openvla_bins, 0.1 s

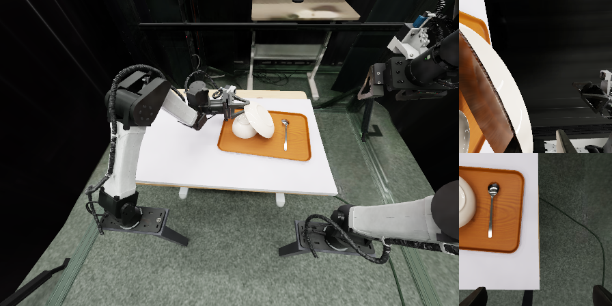R 368 -141 400, 6 14 99, 100 5 -7, 86. L 66 -182 637, 100 -2 -6, -7 -53 -84, 27. Camera 559, -3 -57 -82

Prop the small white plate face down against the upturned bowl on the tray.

128 128 128 128 128 128 233 126 130 131 128 125 130 75
